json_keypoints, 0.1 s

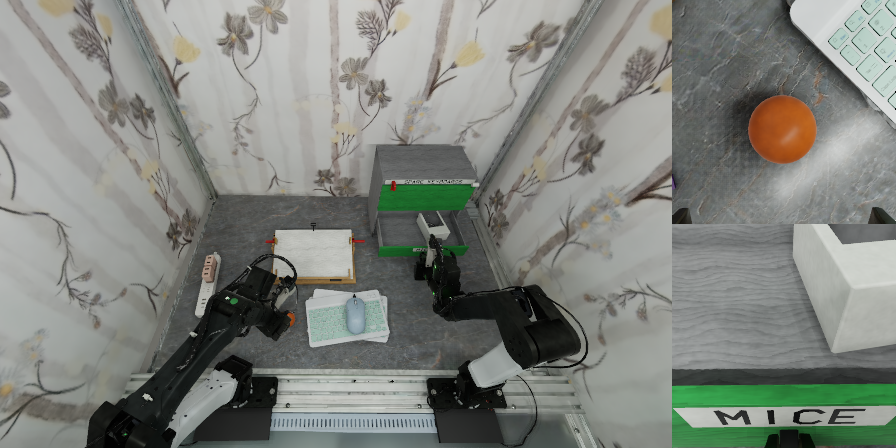R 390 -250 87, 91 2 -41, 3 -100 1, 9. L 170 220 103, 25 -21 -94, -61 -79 1, 80. Camera -107 61 878, 63 -1 -78, 0 -100 2
{"right": {"points": [281.0, -252.8, 137.0, 389.9, -236.0, 87.3, 390.7, -264.7, 87.6]}, "left": {"points": [139.9, 244.5, 216.1, 139.7, 180.0, 103.2, 201.1, 259.0, 102.3]}}

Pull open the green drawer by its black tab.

{"right": {"points": [269.1, -253.6, 135.7, 377.8, -239.8, 85.5, 378.3, -262.9, 85.5]}, "left": {"points": [139.7, 244.4, 216.0, 139.6, 179.8, 103.1, 201.0, 258.9, 102.3]}}
